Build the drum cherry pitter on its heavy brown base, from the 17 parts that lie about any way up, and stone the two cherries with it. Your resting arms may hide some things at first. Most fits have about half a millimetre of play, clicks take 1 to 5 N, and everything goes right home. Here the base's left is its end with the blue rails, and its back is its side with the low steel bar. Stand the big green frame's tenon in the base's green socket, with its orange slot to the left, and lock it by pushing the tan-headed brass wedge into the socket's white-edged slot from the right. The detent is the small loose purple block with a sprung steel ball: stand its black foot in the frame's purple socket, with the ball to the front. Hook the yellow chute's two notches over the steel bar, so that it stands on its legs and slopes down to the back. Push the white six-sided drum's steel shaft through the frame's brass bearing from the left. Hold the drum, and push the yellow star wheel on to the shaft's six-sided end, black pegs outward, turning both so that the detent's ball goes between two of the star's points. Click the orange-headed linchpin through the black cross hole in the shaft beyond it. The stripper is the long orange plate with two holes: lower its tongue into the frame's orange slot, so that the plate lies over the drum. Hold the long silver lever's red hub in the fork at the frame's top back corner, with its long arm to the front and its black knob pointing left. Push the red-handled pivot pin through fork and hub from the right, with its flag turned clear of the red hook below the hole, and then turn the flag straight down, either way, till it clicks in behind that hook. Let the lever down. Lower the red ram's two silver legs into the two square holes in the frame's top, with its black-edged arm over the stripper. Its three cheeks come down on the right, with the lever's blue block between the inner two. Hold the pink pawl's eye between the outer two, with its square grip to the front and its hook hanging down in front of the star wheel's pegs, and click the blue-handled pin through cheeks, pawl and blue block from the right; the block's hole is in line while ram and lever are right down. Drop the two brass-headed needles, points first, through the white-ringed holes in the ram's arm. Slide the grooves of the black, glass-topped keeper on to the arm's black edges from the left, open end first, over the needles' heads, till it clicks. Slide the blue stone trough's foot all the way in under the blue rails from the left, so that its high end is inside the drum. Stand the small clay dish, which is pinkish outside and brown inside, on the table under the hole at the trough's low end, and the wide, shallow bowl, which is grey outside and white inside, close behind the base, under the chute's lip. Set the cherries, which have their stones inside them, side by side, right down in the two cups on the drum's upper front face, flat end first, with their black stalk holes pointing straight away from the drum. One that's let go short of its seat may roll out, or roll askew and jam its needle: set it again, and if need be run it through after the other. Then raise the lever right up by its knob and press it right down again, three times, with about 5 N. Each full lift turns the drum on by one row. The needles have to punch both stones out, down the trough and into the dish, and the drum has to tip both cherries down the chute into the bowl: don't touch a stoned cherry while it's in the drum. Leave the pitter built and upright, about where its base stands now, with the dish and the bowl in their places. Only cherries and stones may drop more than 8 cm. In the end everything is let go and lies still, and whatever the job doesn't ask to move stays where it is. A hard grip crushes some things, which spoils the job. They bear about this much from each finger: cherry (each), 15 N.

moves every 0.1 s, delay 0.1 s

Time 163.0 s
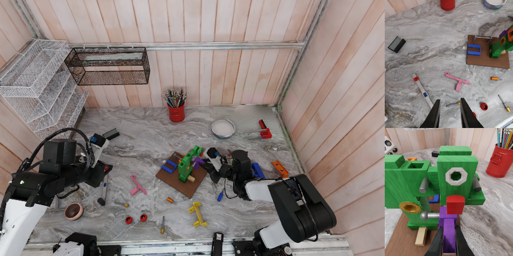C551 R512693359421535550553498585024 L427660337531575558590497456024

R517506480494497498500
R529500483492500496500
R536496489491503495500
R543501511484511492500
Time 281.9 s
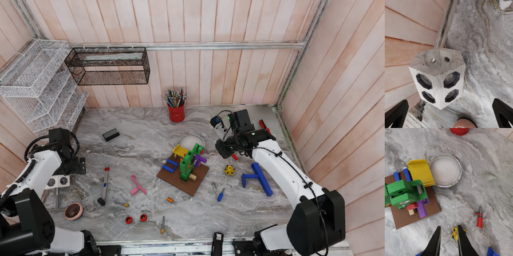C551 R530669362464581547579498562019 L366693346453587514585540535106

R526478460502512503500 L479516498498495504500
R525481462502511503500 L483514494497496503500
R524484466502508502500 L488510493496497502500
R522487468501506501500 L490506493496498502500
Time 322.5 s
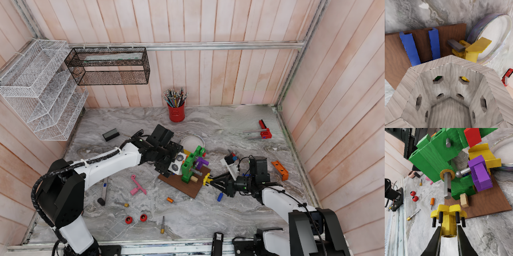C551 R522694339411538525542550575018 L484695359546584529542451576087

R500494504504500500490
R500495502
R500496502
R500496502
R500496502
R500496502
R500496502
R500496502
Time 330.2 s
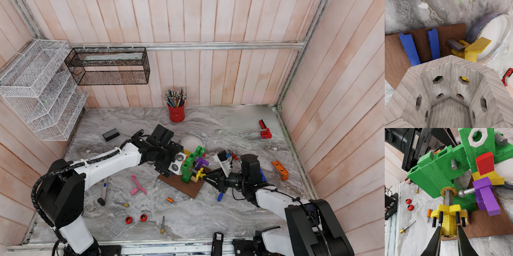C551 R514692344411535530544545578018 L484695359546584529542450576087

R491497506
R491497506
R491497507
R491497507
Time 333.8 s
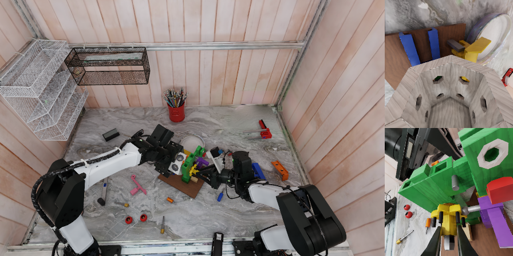C551 R508692347411534530543546577018 L484695359546584529542450576087

R496487506504501500490
R496486506503498498490
R497487507504496500490
R497489507505495502490
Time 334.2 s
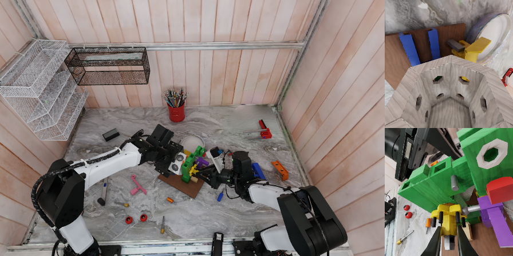C551 R508692347411536529544547576018 L484695359546584529542450576087

R497489506505497504490
R496488506503500505490
R496488506506500503490
R496488505510500501490
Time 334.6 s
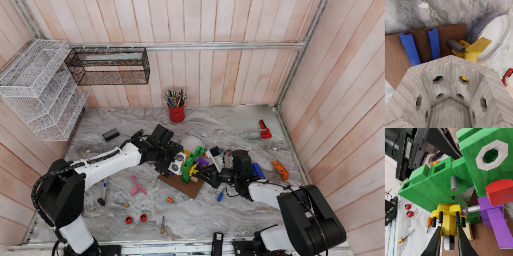C551 R508692347411536528543548576018 L484695359546584529542451576087

R497490504509500501490
R498493503506500501490
R499494502504500501490
R499497501502500501490
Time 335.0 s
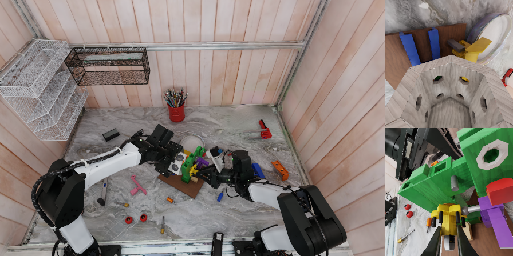C551 R508692347411535528543547577018 L484695359546584529542451576087

R500500500500500501490
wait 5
R502499501 L484509502499496506514
R504499501501501501490 L468517504498492512513
R503500499500500501514 L464506500498493512511
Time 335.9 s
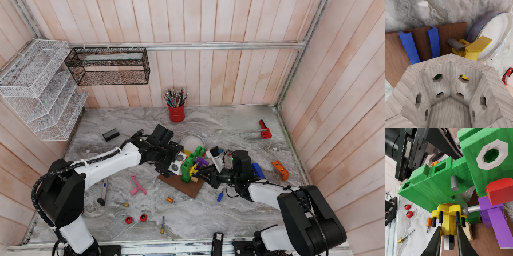C551 R508692347411535529543547577018 L487694357550583526543450576099

R502502496499499500513 L452499501499491514500
R510502489497497499510 L449489503500491514500
R519501483495496499500 L448481506502491513500
R528499474492497497500 L449488514502491512500
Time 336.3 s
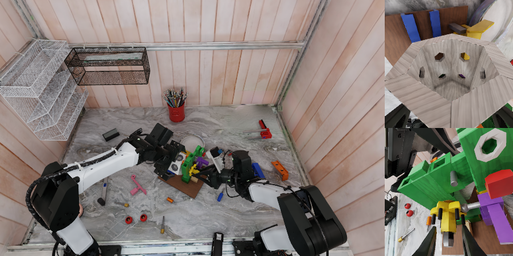C551 R511693347412537528544548576031 L485687355552582524544450575099

R532498466489498496500 L450500516501490513500
R525500448482498489500 L452509517499490514500
R519502434476499483500 L453511517499491515500
R507500430474499475504 L453509518499491514500
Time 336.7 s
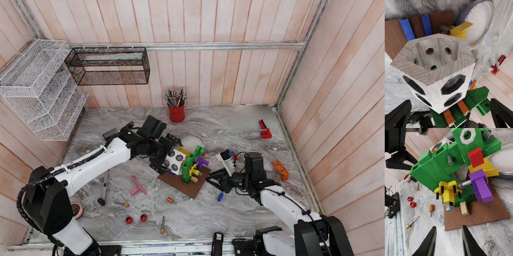C551 R519689337415546526550551570031 L483680357554580525543448574099

R501498432475499469500 L453511519499491514500
R485503445478496462500 L452513519498490515500
R474508459481494456500 L453515518498490515500
R465518482486491455500 L453516518498490515500
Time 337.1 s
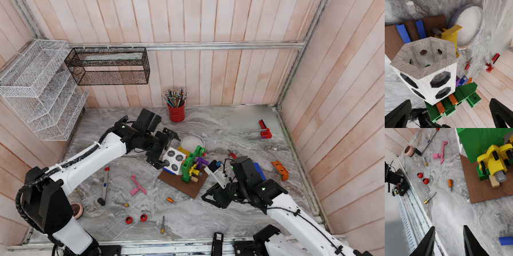C551 R509683317431572506553545572034 L480674360556578526542445572099

R462526500492490457500 L453519518497491515500
R468530513497490463500 L450518518497492516500
R472524517500489470500 L449517519497493517500
R476520519502490476500 L439510519502499520500
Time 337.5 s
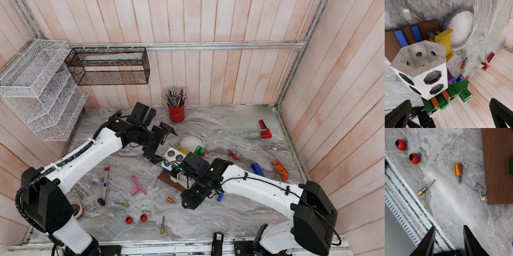C551 R493692319467594491558528577034 L477670363558577527543444571099

R479521519502490478500 L429504519506505523500
R485521517501490480500 L420502508518516530500
R487520516501491482500 L417502496527525536500
R491518513500492485500 L420503479532531540500
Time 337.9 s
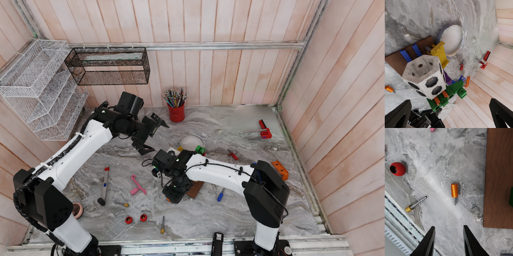C551 R482698326484598492555516582034 L466663366556577531559437551099

R493516511500492487500 L423500473535532542500
R494512507500493490500 L427506471536531544500
R494510505500495492500 L430515470535529547500
R499506501499496494500 L433525467532526548500
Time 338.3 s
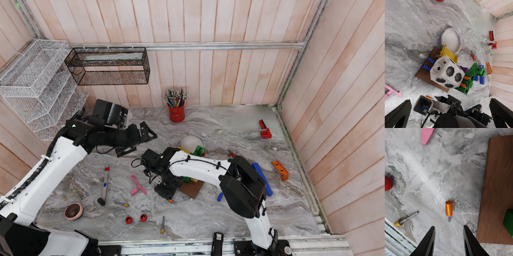C551 R477702330493599493552510585034 L454655353552575541583445496099

R502504499498497495500 L436528466531524548500
R505503498498498496500 L440531465526521544500
R504500501498499497500 L443539459519518542500
R503498504 L444531473510508534500
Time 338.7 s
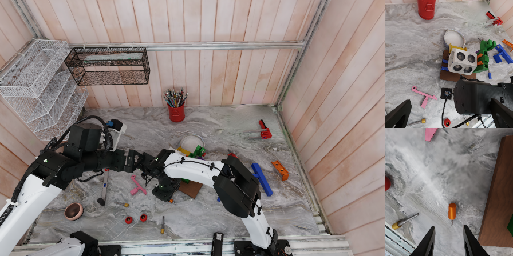C551 R476704329497600492549509586034 L446653339549569554585476453099

R502498504 L445523485503501527500
R504500503 L445515502500494520500
R505501502 L445514508499490515500
R505501502 L453524508497488513500
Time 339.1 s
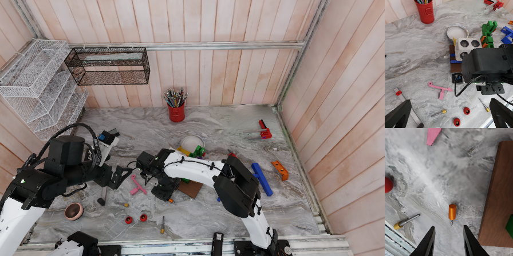C551 R476703329495600493549509587034 L437652335545569556583490445099

R506501502 L461531506495487512500
R506501502 L468532504494488511500
R505502501 L470530504494487511500
R505502500 L470526505496487511500
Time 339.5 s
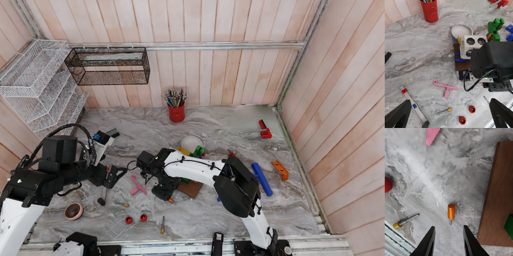C551 R476703329495600493549509587034 L435654336545570555583490445099

R504502500 L470525505496487511500
R504502500 L470525505496487511500
R504502500 L470524506495487511500
R504502500 L470525506495487511500
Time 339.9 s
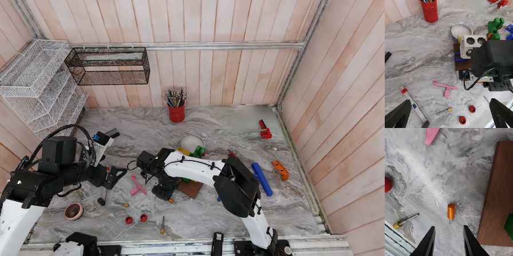C551 R476703329496600492549509587034 L435654335545570556583491445099

R504502501 L470524506495487511500
R504502501 L470525507495486511500
R503502500 L470525507495486511500
R502501499 L469525507495486511500
